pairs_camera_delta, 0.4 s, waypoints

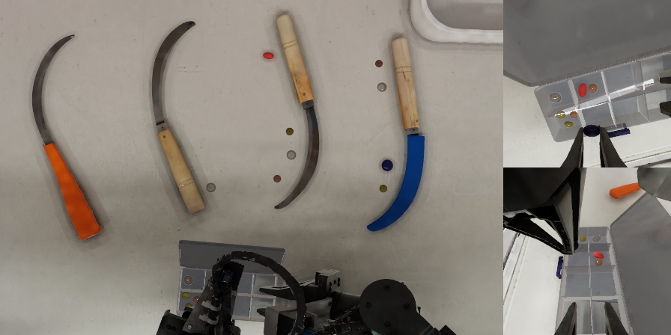R 22 179 634, -89 -6 44, 9 -99 4, 25. L -58 196 622, 4 -17 98, 94 34 2, 15. Camera 676, 4 -7 -100

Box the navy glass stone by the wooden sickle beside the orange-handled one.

R: position x=+0 y=+0 z=+0 rotation rx=+0.1 ry=+0.0 rz=+0.0 grip=-1 | L: position x=+3 y=-5 z=-1 rotation rx=+2.6 ry=+1.1 rz=-0.7 grip=-5
